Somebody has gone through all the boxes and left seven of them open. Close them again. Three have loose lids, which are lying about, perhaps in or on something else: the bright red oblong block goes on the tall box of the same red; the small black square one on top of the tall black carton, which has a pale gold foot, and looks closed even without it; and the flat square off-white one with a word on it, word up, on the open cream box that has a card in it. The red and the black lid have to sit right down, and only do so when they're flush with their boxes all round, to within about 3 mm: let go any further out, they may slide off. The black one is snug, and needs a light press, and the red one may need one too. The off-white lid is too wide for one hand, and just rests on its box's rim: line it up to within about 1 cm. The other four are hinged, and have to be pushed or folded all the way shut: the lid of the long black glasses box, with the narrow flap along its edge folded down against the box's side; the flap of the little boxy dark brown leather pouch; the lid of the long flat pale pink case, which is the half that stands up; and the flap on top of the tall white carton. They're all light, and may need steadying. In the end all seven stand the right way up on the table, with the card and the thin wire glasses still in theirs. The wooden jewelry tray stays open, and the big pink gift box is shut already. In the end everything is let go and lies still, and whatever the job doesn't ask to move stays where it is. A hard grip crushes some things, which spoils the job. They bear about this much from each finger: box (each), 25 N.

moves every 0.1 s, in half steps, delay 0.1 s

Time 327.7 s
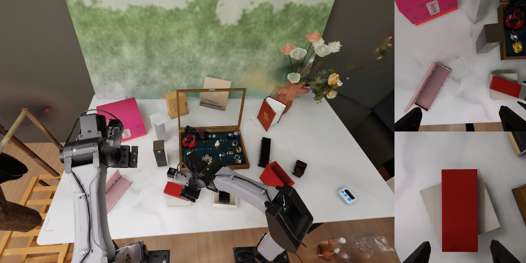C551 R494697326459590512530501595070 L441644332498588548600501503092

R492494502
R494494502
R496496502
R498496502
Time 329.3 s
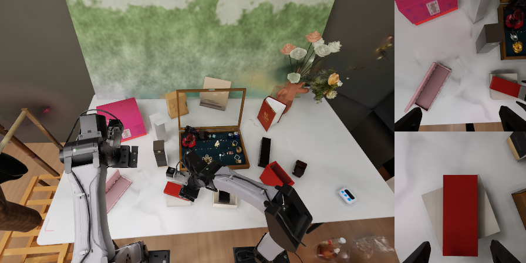C551 R492696327457589512529501596070 L441644332498588548600501503092

R465544512
R465548514
R469540517
R473534519506502504500
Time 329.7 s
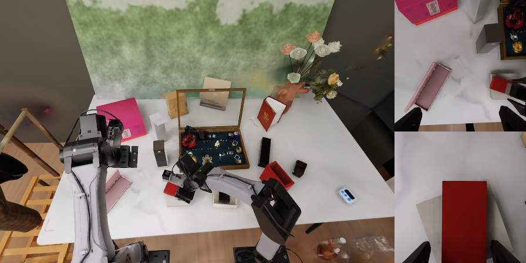C551 R488704327458590509528503596070 L441644332498588548600501503092

R483520515506502502500
R491510512
R500504506
R502502506
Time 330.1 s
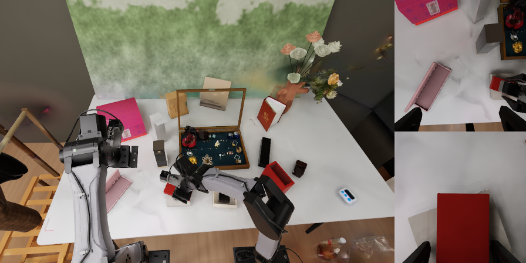C551 R485707328457590510528503596070 L441644332498588548600501503092

R504504506
R504504504
R504504504
R506504502
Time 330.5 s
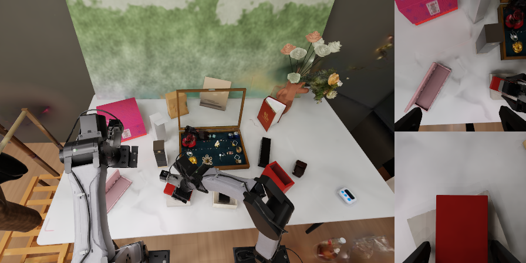C551 R484707329456589511529502596070 L441644332498588548600501503092

R504504500
R504504500
R504504498
R504504498
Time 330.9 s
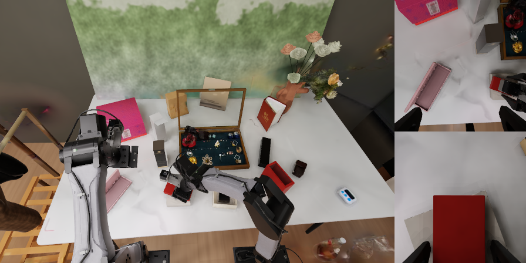C551 R485707329457589512529501596070 L441644332498588548600501503092

R502504498
R502504498498500500495
R502504498498500500495
R502504498498500500495
R502504498498500500495
R502504498498500500495
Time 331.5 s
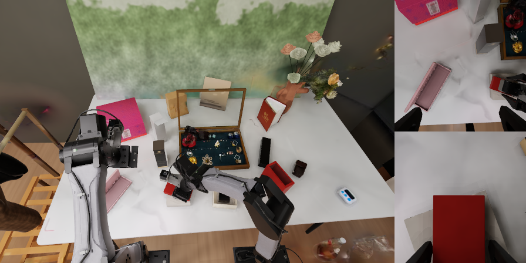C551 R485707329457589512529501596064 L441644332498588548600501503092

R502504498498500500495
R502504498500500500495
R502502498500500500495
R502502498500500500495
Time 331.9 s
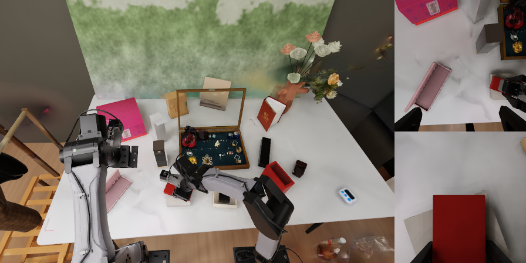C551 R485707329457590512529501596057 L441644332498588548600501503092

R500498500500500500495
R500498500500500500495
R500498500500500500495
R500498500500500500495
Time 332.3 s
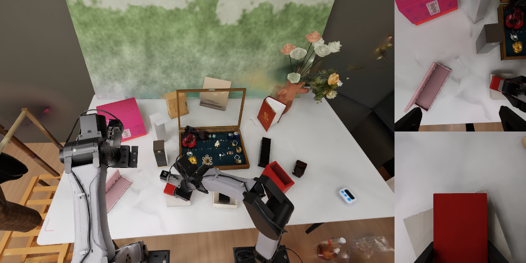C551 R485708329457590512529501596053 L441644332498588548600501503092

R500498500500500500495
R500498500500500500508
hold
R498458502508500508500
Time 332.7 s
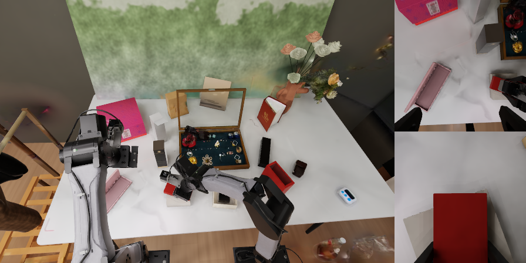C551 R485708329457590512529501596053 L441644332498588548600501503092

R494420506515500517500
R532402505517508519500
R570394505517518517500
R622410502512528511500
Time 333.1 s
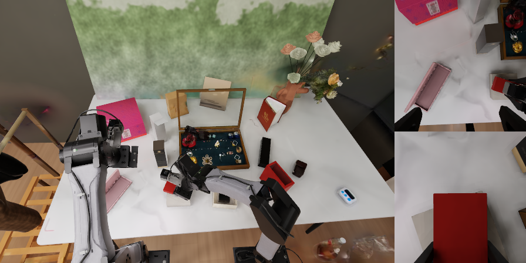C551 R486701329453587516530499595053 L441644332498588548600501503092

R658434503504538502500
R682454495498542494500
R687462487494542492500
R687462481492540492500
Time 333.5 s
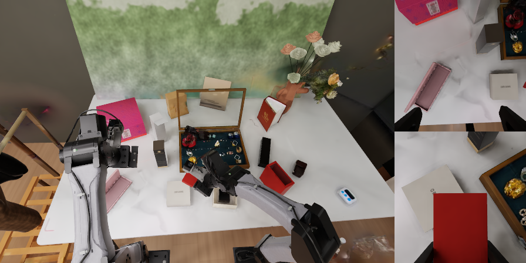C551 R509689331453583530549496587053 L441644332498588548600501503092

R685464477492538490500
R682468468490534490500
R676470460488528491500
R670472458486526493500
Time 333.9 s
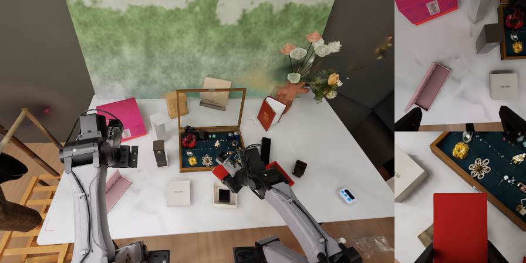C551 R541682334466584542572495569053 L441644332498588548600501503092

R662464460488522495500
R652448467492518498500
R646440471496516498500
R619462476496508500500
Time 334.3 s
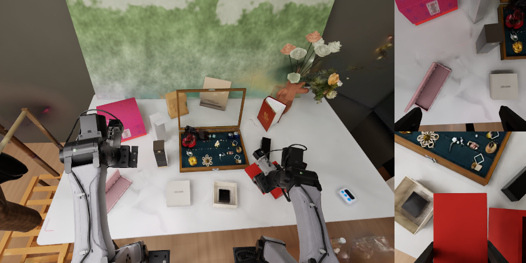C551 R572677332480587545588495548053 L441644332498588548600501503092

R595484480496502502500
R551510488496492504500
R524518499500488504500
R502508500502486502500
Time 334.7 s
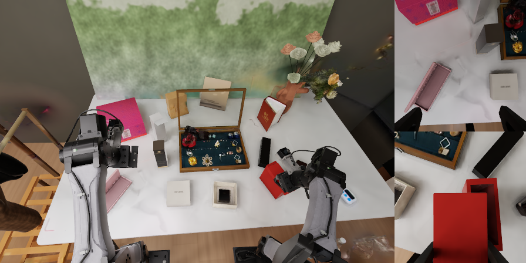C551 R591676331484588544592497540053 L441644332498588548600501503092

R494500500504488502500
R494496498504490502500
R492496498504492502500
R492496498502494502500
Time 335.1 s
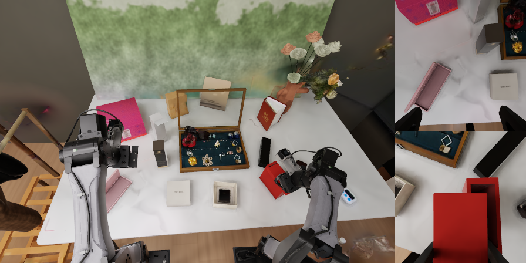C551 R591677331482588544590497542053 L441644332498588548600501503092

R492496498502494502500
R494496498
R494498496
R496498496
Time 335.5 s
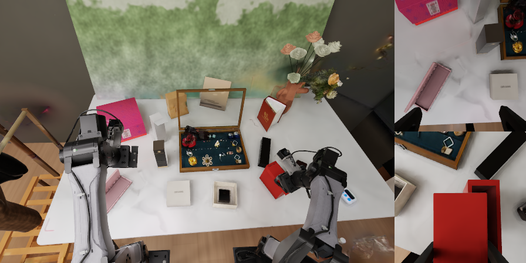C551 R591677331481588544590497544053 L441644332498588548600501503092

R496500496
R496500496
R498500496
R498500496
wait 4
R507504512
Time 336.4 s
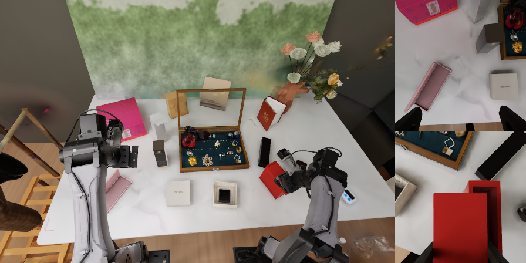C551 R590677331481587544589497545053 L441644332498588548600501503092

R515508525498502498500
R524514541498502496500
R532514554498504494500
R539506560502504490500
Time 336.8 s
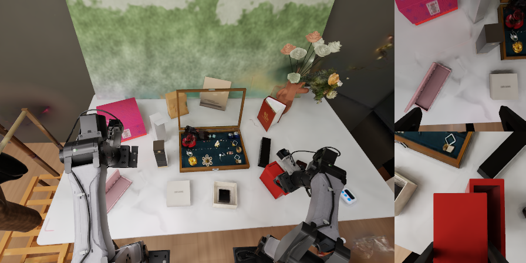C551 R591680332478589541589501545053 L441644332498588548600501503092

R539502562505504486500
R534496550507504486500
R524494537507504488500
R521492529506506490500
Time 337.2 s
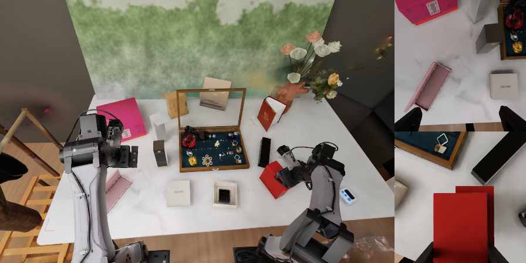C551 R594682337479589540589501545053 L441644332498588548600501503092

R519490527506504490500
R517490525506504490500
R517492525506504490500
R515494521504504492500
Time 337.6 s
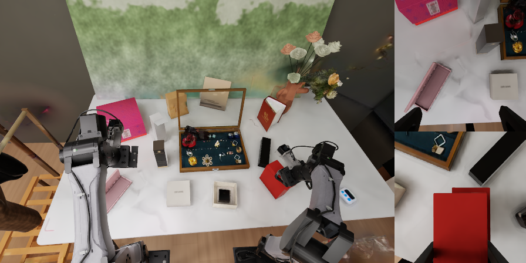C551 R595681338481589541589499545053 L441644332498588548600501503092

R511496515502504494500
R508498508
hold
hold
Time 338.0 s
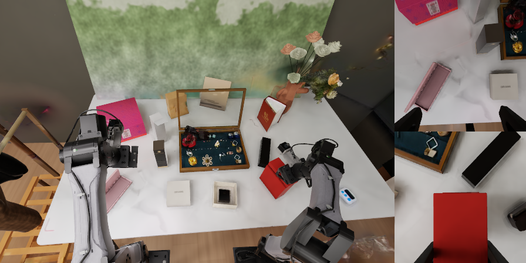C551 R596681341484589542590495543053 L441644332498588548600501503092

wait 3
R498506500498498502500
R498512500496498504500
R498518500494498506500
R498520500494498506500
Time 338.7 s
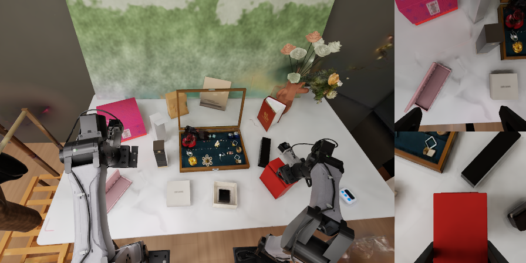C551 R597682341484590541590496543053 L441644332498588548600501503092

R498520500494498506500
R498520500494498506500
R498524498492498506500
R498524498492498506500
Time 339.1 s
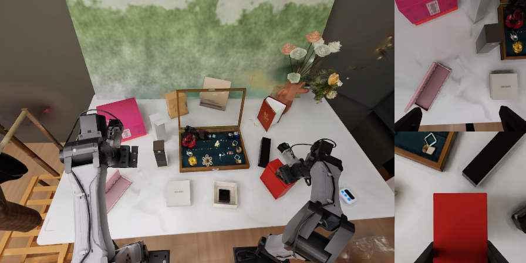C551 R597685341482590539590499543053 L441644332498588548600501503092

R498516496494498504500
R496514494496498504500
R494514494496498504500
R494514494496498504500
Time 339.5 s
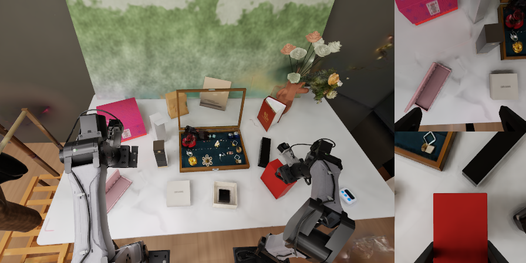C551 R597685342482591538590500543053 L441644332498588548600501503092

R494514494496498504500
R494514494496498504500
R494514494496498504500
R496512494496498504500
R494512494496498504500
R494512494496500504500
R494512494
R494510494
R494510494
R494510494
R494510494
R494510494
R494510494
R496510494
R496510494
R494510494
R494510494496500504525
R494510494496500504525
R496502496498500502514
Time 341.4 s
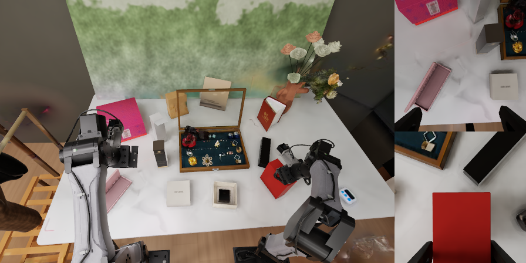C551 R597688341480591536590503543070 L441644332498588548600501503092

R500484500
R500482500506500496500
R500482502506500496500
R498456498514500491500
R496434496521500487500
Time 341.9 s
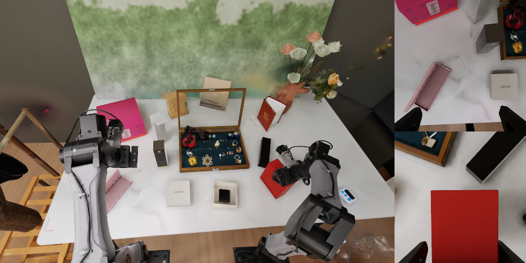C551 R597689341479592535590504543077 L441644332498588548600501503092

R494422492525500485500
R494426492525500485500
R496446494519500489500
R496460494512500493500
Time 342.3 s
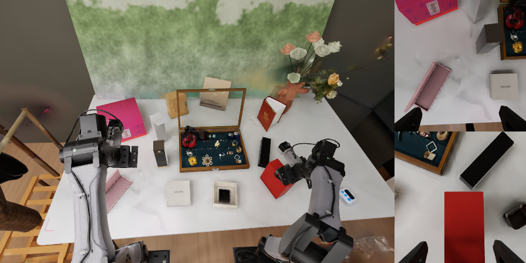C551 R596677340487587547590491543077 L441644332498588548600501503092

R498478496506500496500
R498488498
R500492500
R500492500
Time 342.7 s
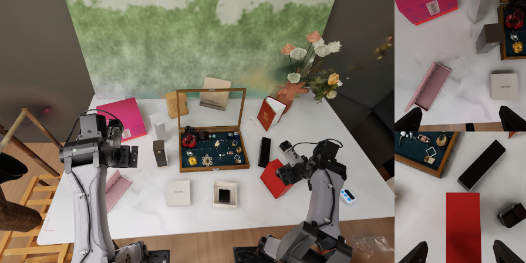C551 R596674340489586550590487542077 L441644332498588548600501503092

R500492500
R500492500
R500492500
R500492500
R500492500
R500492500
R502492502
R502494502
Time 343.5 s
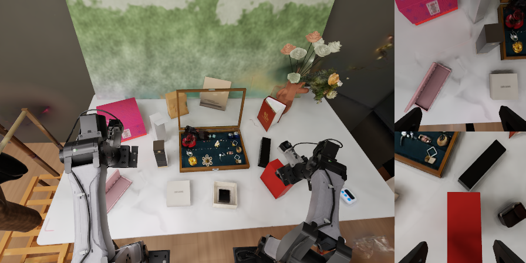C551 R596674339489586550590487542077 L441644332498588548600501503092

hold
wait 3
L488510493500504508500
L479518487499506514500
L451556484493514528490
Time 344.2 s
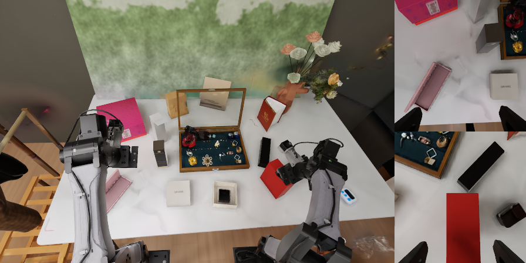C551 R596673339489586550590487542077 L441645332498588547600501502092

L425580482490518542490
L400608489487528555480
L388622499489536566485
L378628506491542572481
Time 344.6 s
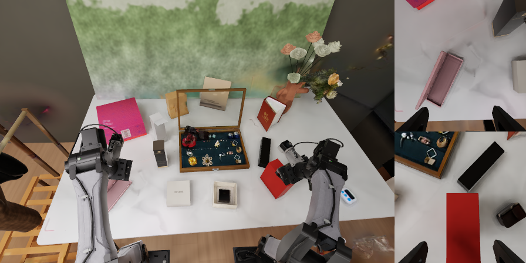C551 R596673339489586550590487542077 L432662327488592538599515494073

L371626510494546576488
L375606516501546574493
L381588522507546572500
L403550529511540563500
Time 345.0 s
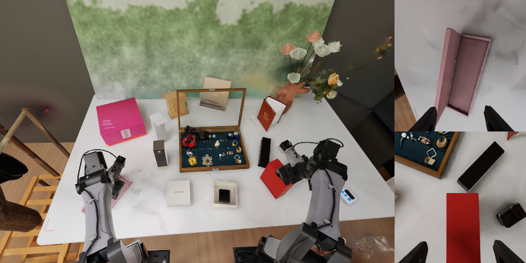C551 R596673339489586550590487542077 L417689323472590532588538472057

L420524532514532553500
L444494533514522539500
L463486526511514527500
L477486517507508518500
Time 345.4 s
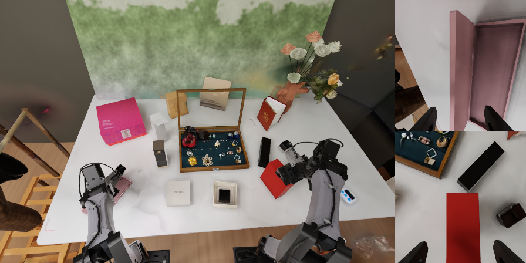C551 R596673339489586550590487542077 L407696325459582540574555463057

L486492507503504512500
L490498502500502508500
L492500500
L492500498
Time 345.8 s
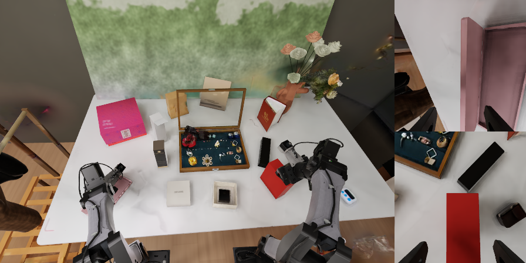C551 R596673339489586550590487542077 L406695327457579543571560462057

L494502498
L496502498
hold
hold
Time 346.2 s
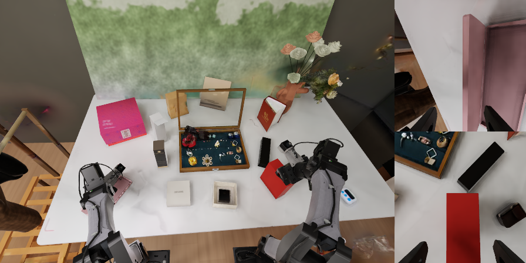C551 R596673339489586550590487542077 L405695327455578543569561462057

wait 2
L494514502
L486526503
L480540507
L477542511
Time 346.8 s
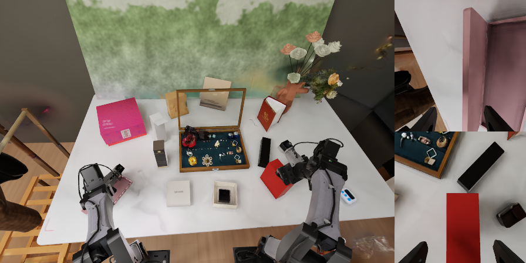C551 R596673339489586550590487542077 L403697326455579542570560462057

L477538515
L477532519506502500500
L491522516506504500495
L505516512506504500495
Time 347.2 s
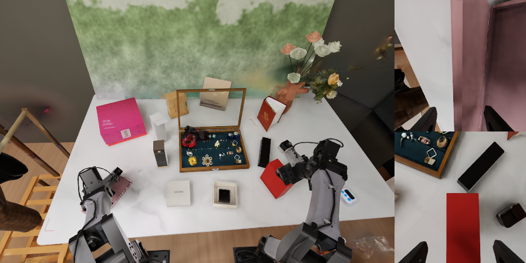C551 R596673339489586550590487542077 L399705326454580539571560462056

L518510509506506498495
L522508505506504498495
L524506505506504498495
L526502505506504498495
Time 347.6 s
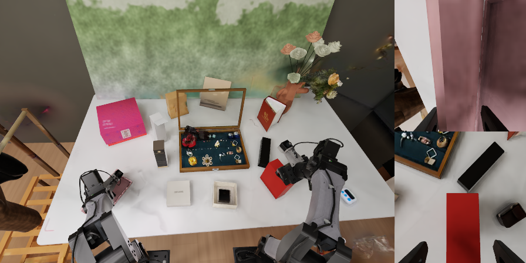C551 R596673339489586550590487542077 L400708325454580539570560462049

L524496507508504500495
L522494505508502500495
L518492507508500500495
L512490507508498500495
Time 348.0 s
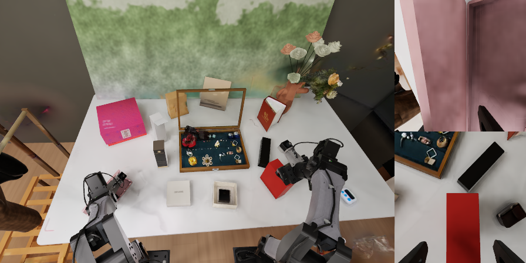C551 R596673339489586550590487542077 L403710324455580540570560460042

L508488508508498500495
L506488508508498498495
L506488508506498498495
L506488508506498498495
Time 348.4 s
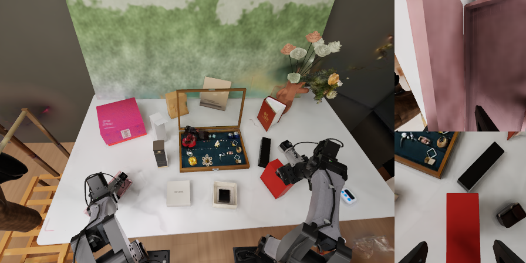C551 R596673339489586550590487542077 L404710324455579541570560460035

L506490506506500498495
L504492504504500498495
L502496502502500500495
L502500500500500500495
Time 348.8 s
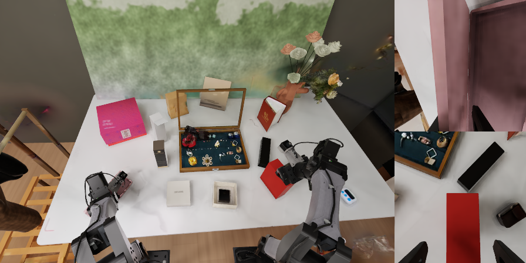C551 R596673339489586550590487542077 L404709325454578543570561463028

L502502500498500500495
L502502500498500500495
L500502498498500500495
L500502498498500500495
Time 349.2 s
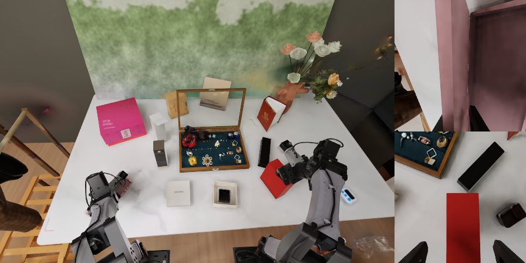C551 R596673339489586550590487542077 L404709325455578543570561463022

L500502498498500500495
hold
hold
hold
